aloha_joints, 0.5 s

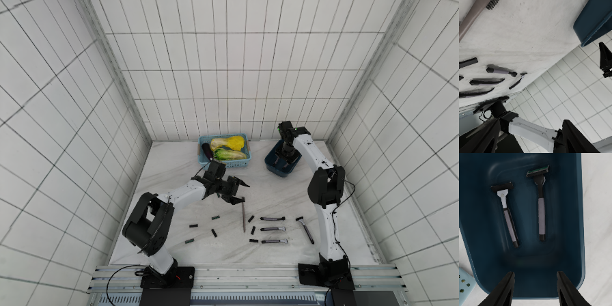R joints 18 136 132 -73 9 57, 507 -226 109, 24 -10 -97, -71 -70 -10, 45. L joints -30 96 59 -12 44 -96, 295 -2 141, 6 -84 -54, 73 -34 59, 62. Camera -118 61 892, 65 0 -76, 0 -100 -1
[-0.525, 1.682, 1.033, -0.206, 0.768, -1.677, 0.67, 0.307, 2.382, 2.301, -1.272, 0.153, 0.991, 0.49]

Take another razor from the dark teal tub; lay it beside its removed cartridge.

[-0.522, 1.667, 1.028, -0.157, 0.796, -1.678, 0.67, 0.287, 2.462, 2.403, -1.288, 0.212, 0.879, 0.50]
